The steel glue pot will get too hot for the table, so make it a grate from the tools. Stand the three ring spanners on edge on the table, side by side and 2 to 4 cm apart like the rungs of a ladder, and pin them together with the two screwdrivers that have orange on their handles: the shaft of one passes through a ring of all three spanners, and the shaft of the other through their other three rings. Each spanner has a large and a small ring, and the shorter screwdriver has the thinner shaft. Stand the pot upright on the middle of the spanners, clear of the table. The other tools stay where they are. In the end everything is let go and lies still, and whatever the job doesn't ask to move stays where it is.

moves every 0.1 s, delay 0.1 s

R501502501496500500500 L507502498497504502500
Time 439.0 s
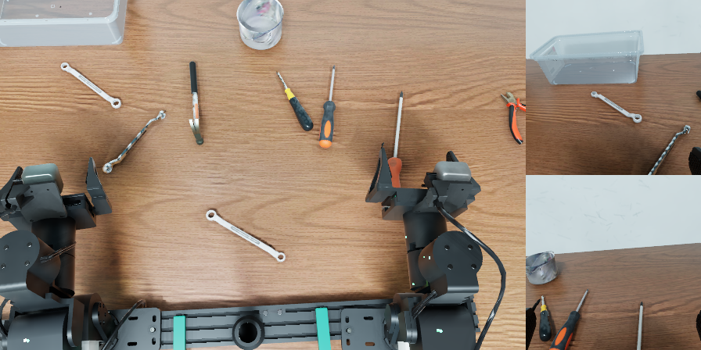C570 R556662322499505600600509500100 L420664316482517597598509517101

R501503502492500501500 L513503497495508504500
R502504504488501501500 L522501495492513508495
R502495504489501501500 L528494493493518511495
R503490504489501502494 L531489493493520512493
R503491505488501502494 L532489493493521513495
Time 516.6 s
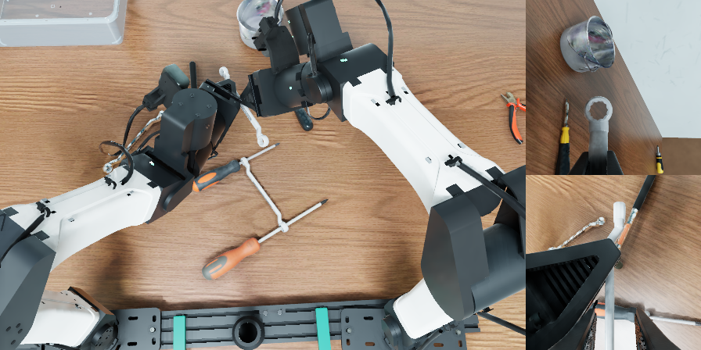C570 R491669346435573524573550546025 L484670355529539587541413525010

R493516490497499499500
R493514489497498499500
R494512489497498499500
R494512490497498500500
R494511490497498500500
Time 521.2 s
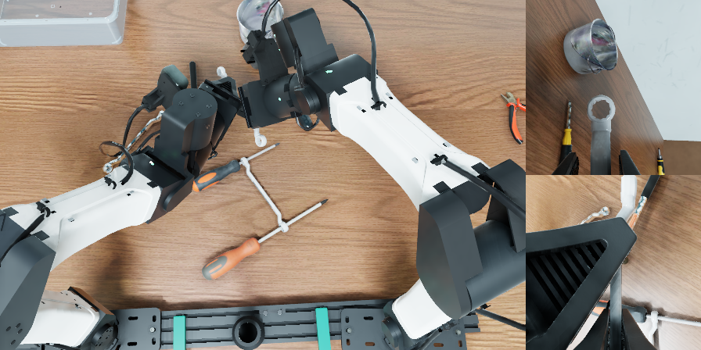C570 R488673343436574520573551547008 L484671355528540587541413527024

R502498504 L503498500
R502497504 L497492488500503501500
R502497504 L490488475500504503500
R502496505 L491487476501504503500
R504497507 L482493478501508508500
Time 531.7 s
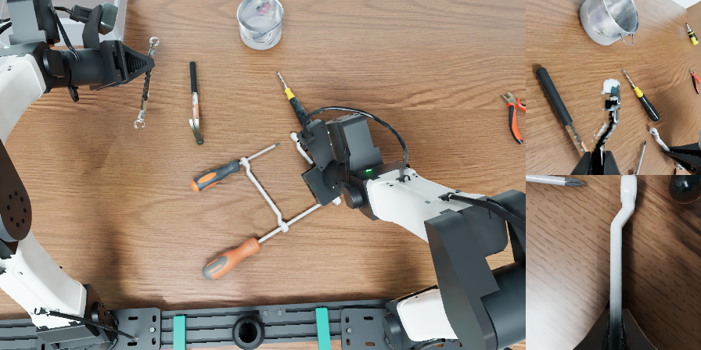C570 R522709331469586540581501559008 L450675368575551542564427475008

L513484503487491470493
L513483503486491469493
L512484502485492469493
R499499501500501500492 L512486501482492469493
R499499502 L513490501481493470493
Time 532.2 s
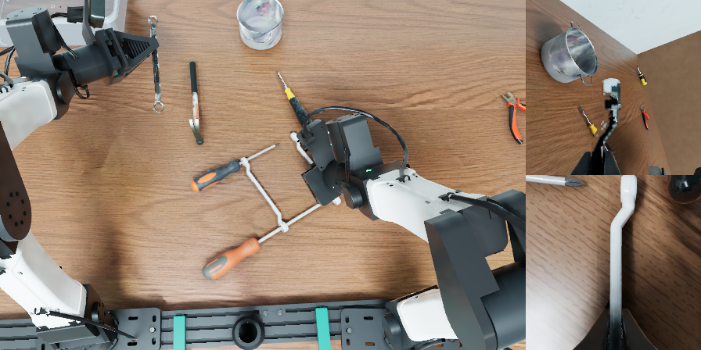C570 R522709331469586540581501559008 L453667373582524552540411478008

R499499502500502500492 L511497500480496476493
R499499503 L510500500480497479493
R499498503500503501492 L511498502485497482493
R499498504500503501492 L511495503488496483493
R498498504 L509498504488496484493
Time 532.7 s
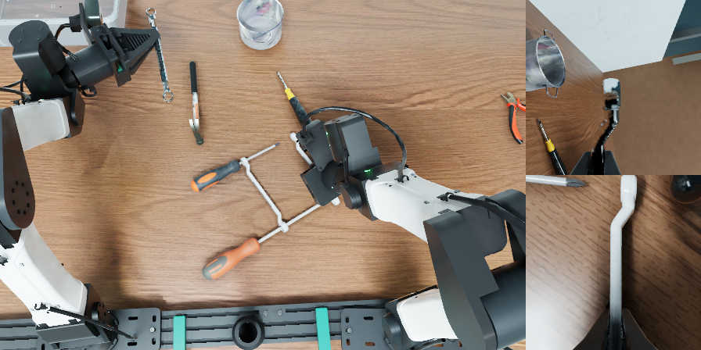C570 R522709330470586540582502558008 L454664375582507556517402488008

R498498505500503500492 L507499506488495485493
R498498506500504500492 L506498508489494485493
R498498506500503500492 L505499507491495488493
R499498505 L504500506491496492493
R500498504 L502501505493497495493
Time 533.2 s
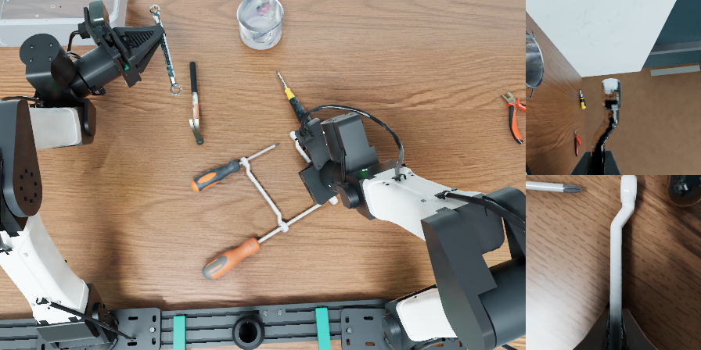C570 R521709331471586541583502556008 L456662376581498559502400494008

R500498503 L502499504496498497493
R500498503 L503499504497498498493
R500498503 L503499504497498498493
R500498502 L502499503
R500498501 L501499502
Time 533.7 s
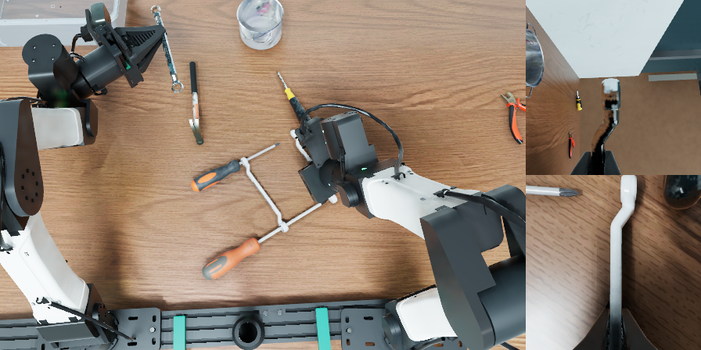C570 R522709332471586541584502555008 L457663376580499560499400498008

R499499500 L500499502
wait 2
L500498500
L500498500
L500498500
L500498500
L500498500
L500498500
L500498500
L500498500
hold
L500498500
L500498500
L500498501
L500498501
hold
R500499501501500500514 L500498500
R500499501501500500505 L500498500
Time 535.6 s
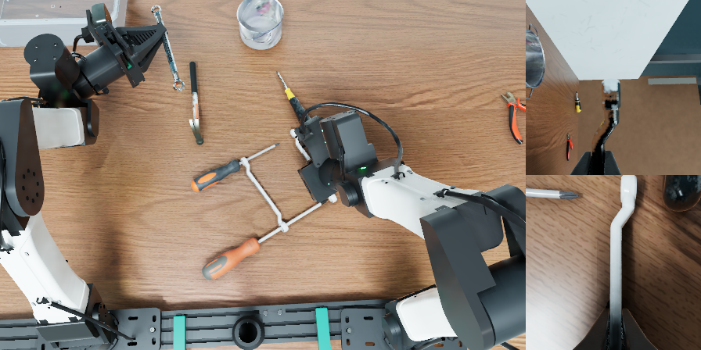C570 R521709332471586541584502555009 L457663377579499561499400500008

hold
R500500500500500500495
R500500500
hold
hold
R500500500500500500487
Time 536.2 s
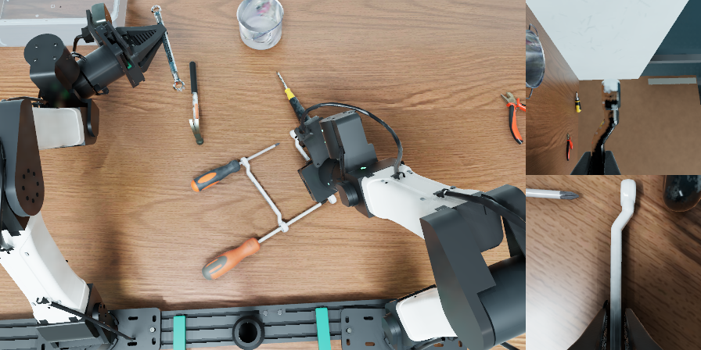C570 R521709332471586541584502555012 L457663377579499561499400500008

R501500500500500500487
R501500500500500500492
R500500500500500500492
R500500500500500500492
R497500499
R493501497
R494501497
R494501496
